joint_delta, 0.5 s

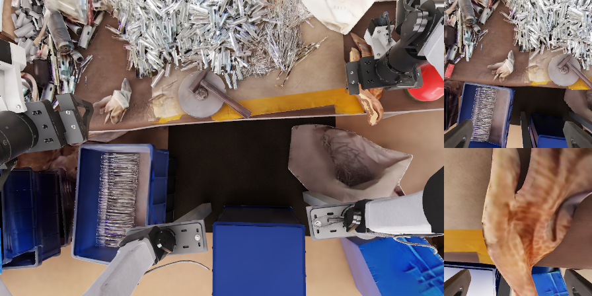R joints -14 102 72 -61 0 -11, 300 -304 61, -4 3 -100, -5 -100 -2, 92. L joints 12 78 99 -84 7 12, 281 275 308, 47 -2 -88, -4 -100 0, 92. Camera 146 -23 699, 10 11 -99, -14 -98 -13

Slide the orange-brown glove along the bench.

R482562486595507488500
